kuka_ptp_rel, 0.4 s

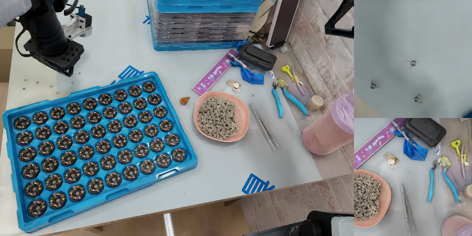R joints -14 77 99 -83 -7 -11, 280 -356 326, 50 0 -87, -1 -100 -1, 95. L joints -22 146 136 -77 -1 15, 468 124 53, 6 0 -100, -61 -80 -4, 14. Camera 56 -9 553, 44 -19 -88, -20 -97 11

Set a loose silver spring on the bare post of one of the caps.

L: PTP_REL {A1 -0.05, A2 -0.44, A3 -0.98, A4 0.72, A5 -0.13, A6 -0.37}
L: GRIP(13.9)
